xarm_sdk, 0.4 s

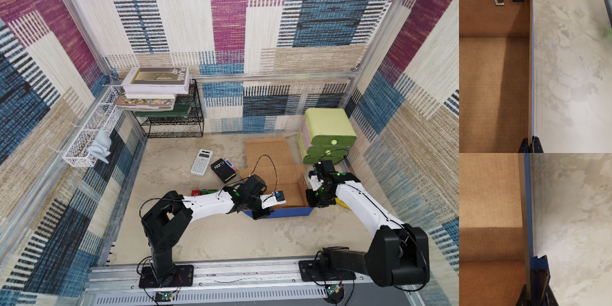R 236 -302 91, 15 0 -99, 0 -100 0, 13. L 212 -117 92, 1 -71 -70, -100 -3 2, 2. Camera -109 46 883, 63 0 -78, -3 -100 -3
right.set_servo_cartesian([236.1, -301.6, 90.6, -179.9, -8.5, -0.2])
right.set_gripper_position(113)
left.set_servo_cartesian([212.4, -116.8, 91.9, 178.7, -45.2, -87.5])
left.set_gripper_position(22)

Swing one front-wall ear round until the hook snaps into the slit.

right.set_servo_cartesian([235.2, -294.8, 88.8, -179.2, -9.2, 1.1])
right.set_gripper_position(97)
left.set_servo_cartesian([212.3, -116.7, 91.8, 178.6, -45.2, -87.3])
left.set_gripper_position(0)
